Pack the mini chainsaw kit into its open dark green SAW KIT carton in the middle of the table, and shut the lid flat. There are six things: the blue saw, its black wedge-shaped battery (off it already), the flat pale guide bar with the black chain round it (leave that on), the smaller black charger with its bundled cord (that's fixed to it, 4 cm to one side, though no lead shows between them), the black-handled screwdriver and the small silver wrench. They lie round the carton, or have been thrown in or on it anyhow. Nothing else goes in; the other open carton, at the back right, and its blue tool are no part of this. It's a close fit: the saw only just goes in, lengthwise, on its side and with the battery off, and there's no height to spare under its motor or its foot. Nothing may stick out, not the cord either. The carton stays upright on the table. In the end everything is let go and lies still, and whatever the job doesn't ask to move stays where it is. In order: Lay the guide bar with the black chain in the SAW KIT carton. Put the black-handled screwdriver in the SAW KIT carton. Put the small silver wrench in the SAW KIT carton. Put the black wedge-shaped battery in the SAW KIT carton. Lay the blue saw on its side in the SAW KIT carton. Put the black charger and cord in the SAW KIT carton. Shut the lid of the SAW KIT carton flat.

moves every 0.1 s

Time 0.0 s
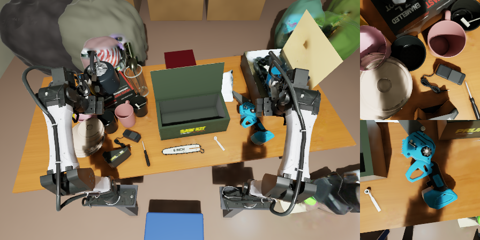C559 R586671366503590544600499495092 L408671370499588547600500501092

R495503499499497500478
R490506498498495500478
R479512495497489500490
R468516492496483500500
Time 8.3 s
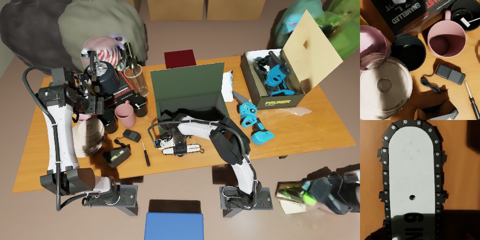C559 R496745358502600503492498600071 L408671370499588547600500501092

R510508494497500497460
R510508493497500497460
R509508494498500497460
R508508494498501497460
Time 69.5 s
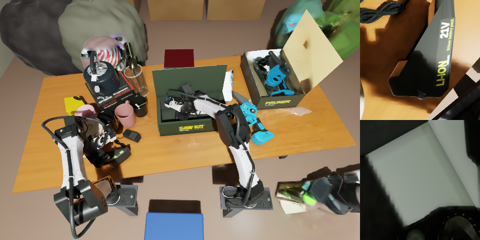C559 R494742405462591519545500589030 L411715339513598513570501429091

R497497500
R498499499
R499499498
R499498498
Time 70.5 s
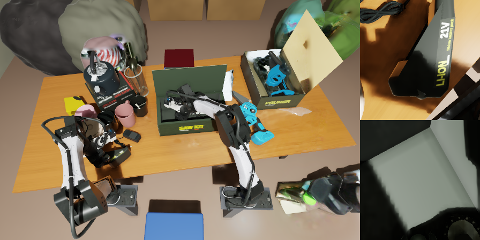C559 R493742405461590520545499589015 L411715339513598513570501429091

R501498500501501498486
R501498501501501499486
R501498500501501499486
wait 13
R501496500
R501494500
R501489500501499498490
R501485500501497498490
R499483500503490498490
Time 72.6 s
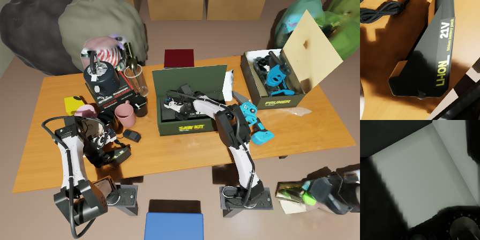C559 R494742404463591519544499590015 L411715339513598513570501429091

R497482500505484500490
R495482501508478501490
R494483502508474502490
R493483501508471503490
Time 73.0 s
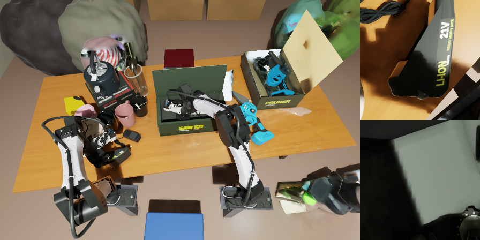C559 R494742402465592515526495596015 L411715339513598513570501429091

R491483501508470505490
R491483500507469506490
R492483500507469506490
R492484501507472507490
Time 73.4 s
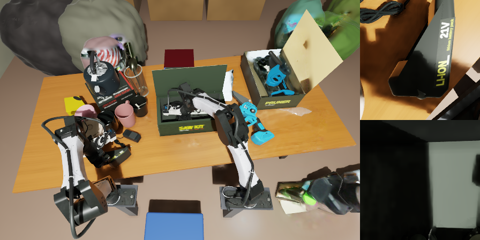C559 R493742400462592508498491600015 L411715339513598513570501429091

R492486502507474507490
R493489503505481507490
R493492504504487507490
R494493504503492506490
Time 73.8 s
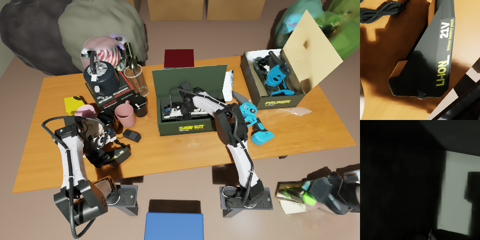C559 R492742399459591504482487597015 L411715339513598513570501429091

R495495503501495505490
R495496503501497505490
R496497503500498504490
R496497503500498504490
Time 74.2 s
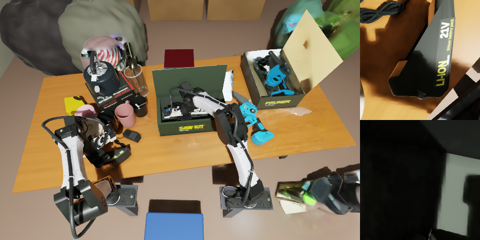C559 R492742399458591504480486597015 L411715339513598513570501429091

R497496503500498504490
R497496503500498504490
R497497502500498504515
R497496502500499504515
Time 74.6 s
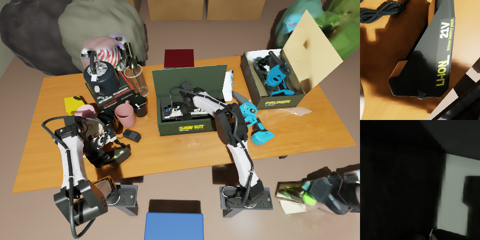C559 R492742400457590505479485597022 L411715339513598513570501429091

R497497502500499503512
R498498499
R499498499
R499498501
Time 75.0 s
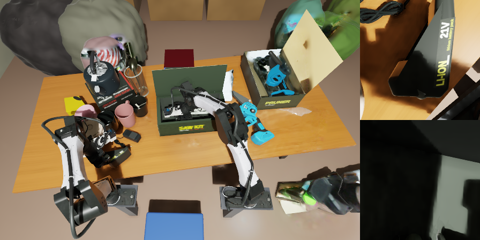C559 R491741400455589504480485597028 L411715339513598513570501429091

R500497501
R500497502
R500497502
R499498501
R499498501
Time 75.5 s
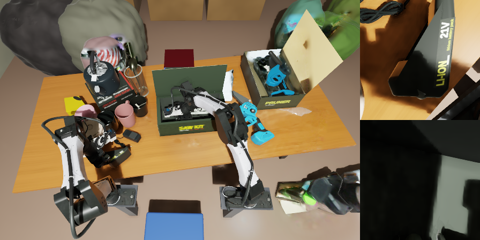C559 R491741400455589504479485597028 L411715339513598513570501429091

R500498501
R500498501
R500498501
R500498501
R500498501
R500498501
R500498501
R500498501
R500496501
R500493501
R499486502
R498479504
R498468505503500502500
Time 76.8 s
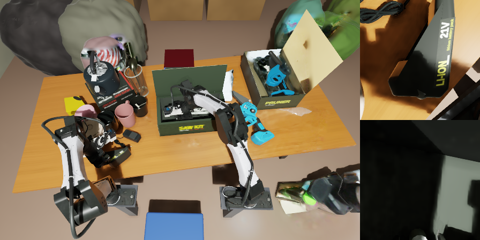C559 R492739400456590502479488597028 L411715339513598513570501429091

R498462505504500502500
R499453505506500502500
R498443507509500503500
R497442508510500503500
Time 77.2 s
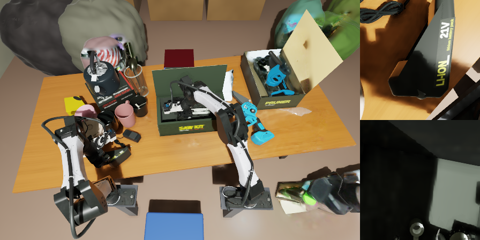C559 R492732400458591501479490597028 L411715339513598513570501429091

R497435507511500504500
R497429507512500504500
R497427505512500505500
R506430505512501504500 L501505501
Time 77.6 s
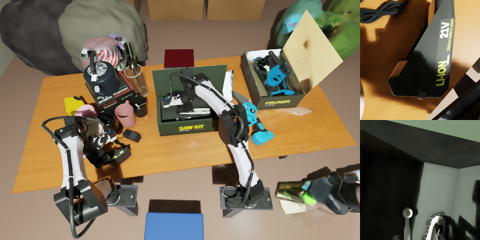C559 R492719401457590505480485597028 L411715339513598513570501429091

R516434502510502503500 L501511502501501499500
R516446502509502502500 L502511501
R525458504508504502500 L503516501
R537468504506506501500 L504521503500502498500
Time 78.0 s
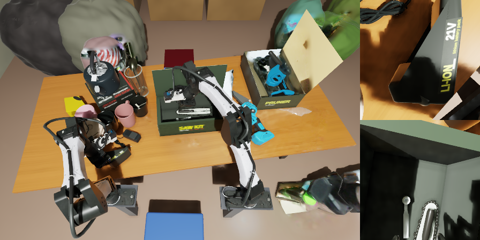C559 R497709401457590509482482597028 L411718340512598514570502429091

R548475501504507499500 L506526502500502497500
R536479500504505499500 L506519500499502497500
R535483498503504499540 L506516500499501497500
R538486496502505499540 L506517502
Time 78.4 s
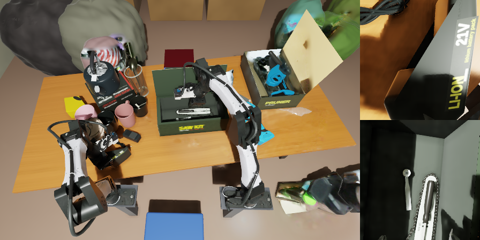C559 R509707402460591511488483598059 L411724341513598515570502429091

R545486495501506498540 L507520502
R539483497503505499524 L508516500499502497500
R538483496503505499512 L508514500
R540485494502505499500 L507514501
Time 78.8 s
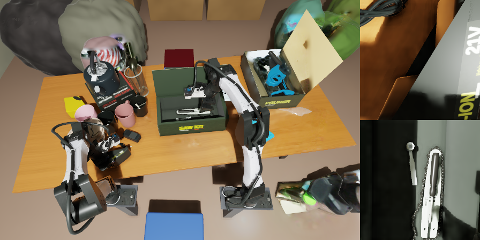C559 R521707402463592511494485599091 L411729341513598515569502428091

R545486495502506498500 L507516501
R538486496502505499500 L507513499
R537486495502504499500 L507511499
R539487494502504498500 L506509500
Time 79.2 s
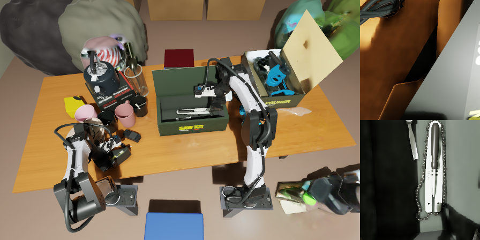C559 R534707402465593512500488599091 L411732342513598515569502427091

R545488494502506498500 L506509500
R536487495503505498500 L506507499
R536487494502505498500 L506505499
R538488493501504498500 L506504499
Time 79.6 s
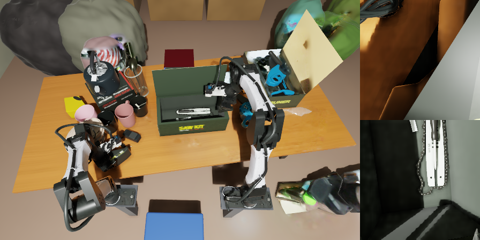C559 R546707402468594512507490599091 L412733342514598515569502427091

R545488494501505498500 L506504499
R537488496503504498500 L506504499
R535487497503504498500 L504503500
R537488496502505498500 L503502500
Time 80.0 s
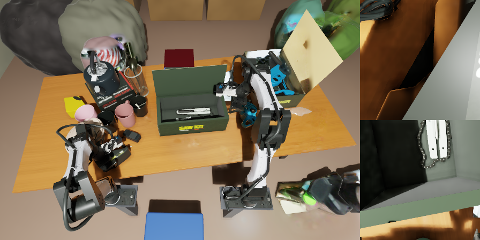C559 R558708401470595510513494599091 L413734341515598514569500427091

R543488497502506498500
R536487500503505498500
R536488501503504497500
R537492501501504497500
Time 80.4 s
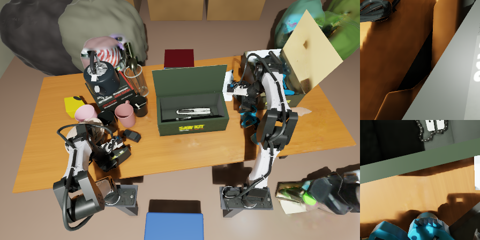C559 R571706400472595511520494598091 L413734341516598514569499427091

R543496501500505497500
R537499501500505498500
R534500501499504498500
R530498500500503498500
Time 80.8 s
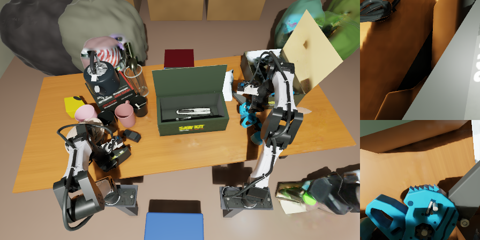C559 R582706400474596510526497597091 L413734341516598514569499427091

R530498502500503498500
R527498500500503498500
R522498501500503498500
R517498500
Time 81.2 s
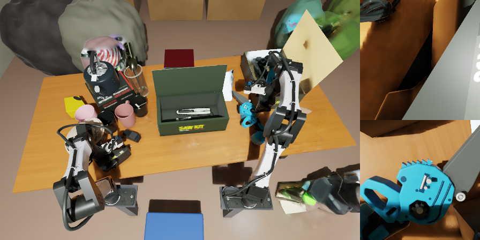C559 R590706400475596510530498596091 L413734341516598514569499427091

R515497501 L499500500500500501460
R514498500501501498500 L499500500500500501460
R514498500 L499500500499500501460
R513498500500502498500 L500500499499499500460
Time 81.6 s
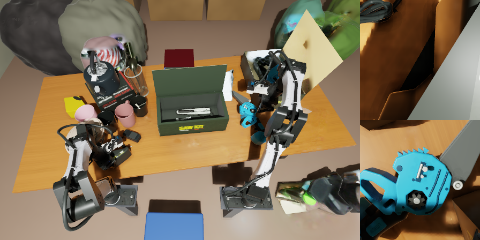C559 R593706400476597510531498595091 L413734342515598514569500427069

R513498500 L500500499499499500460
R512498500 L499500499499499500460
R509498499
R506498500
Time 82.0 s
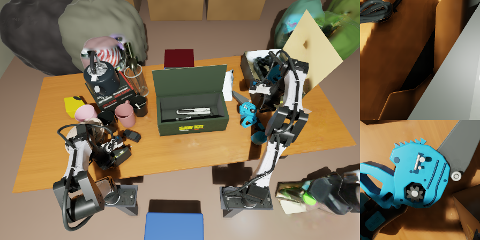C559 R596706400477597509532499595091 L413734342515598514569500427069

R505498500
R504497500
R504498500
R504498499
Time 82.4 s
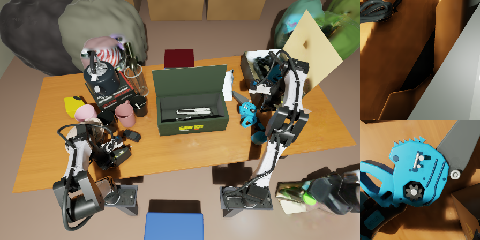C559 R596706400477597509532498595091 L413734342515598514569500428069

R503498499
R501498500
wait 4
L500496502
L499493502
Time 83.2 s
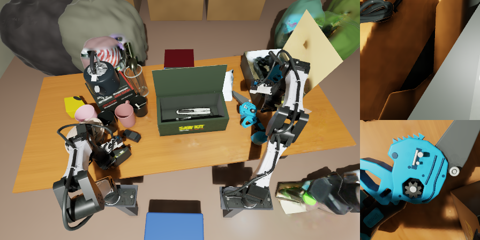C559 R597706400478597510532498595091 L413734342515598514569499428069

L501480503
L502468505
L509459515504498499490
L516455522506496498490
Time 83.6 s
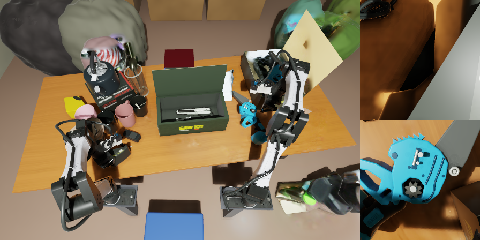C559 R597706400478597510532498595091 L414726341515599509570496429069

L521458520506495497490
L525460519505492495490
L528462520504490494490
L531461521503489493490
